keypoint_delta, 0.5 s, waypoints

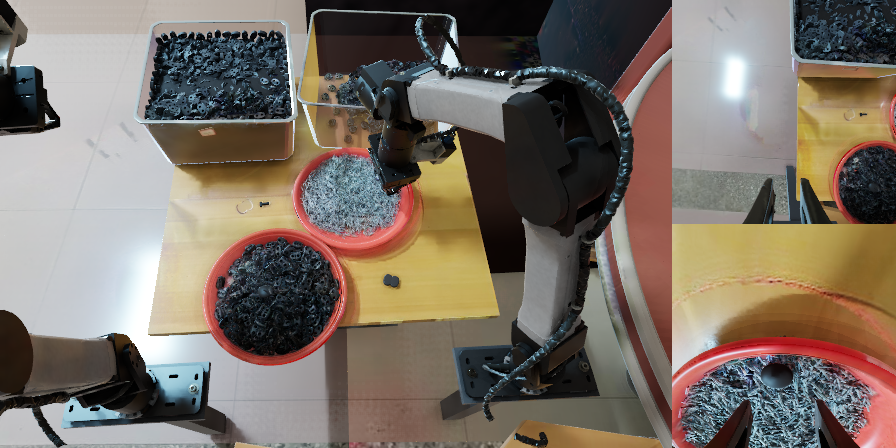R 99 667 480, -3 100 9, 29 9 -95, 44. L -363 400 379, -2 88 48, 100 -2 8, 20. Camera 714, 0 87 50, 100 0 0

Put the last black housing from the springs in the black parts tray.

R501530507499500505502500496 L500500500505500500496500500
